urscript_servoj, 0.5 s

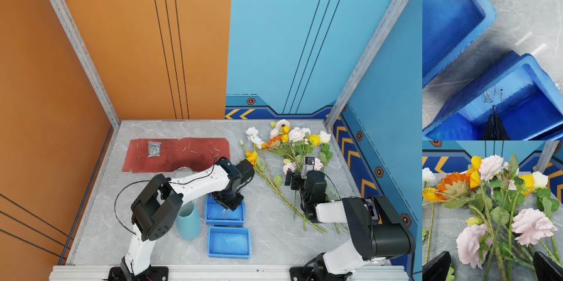R joints 3 90 20 45 11 2, 380 -314 84, 90 -14 -41, -13 -99 6, 94. L joints -52 115 88 -60 2 -11, 239 -2 66, 1 -5 -100, -64 -77 4, 1. Camera -121 55 900, 63 1 -77, 0 -100 -1
servoj([0.0548, 1.5795, 0.3554, 0.7856, 0.1917, 0.0337]) # right
rq_move(0) # right
servoj([-0.9003, 2.0093, 1.5350, -1.0505, 0.0307, -0.1989]) # left
rq_move(252) # left

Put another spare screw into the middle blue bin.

servoj([-0.9024, 2.0537, 1.5161, -1.0515, 0.0020, -0.2115]) # left
rq_move(255) # left
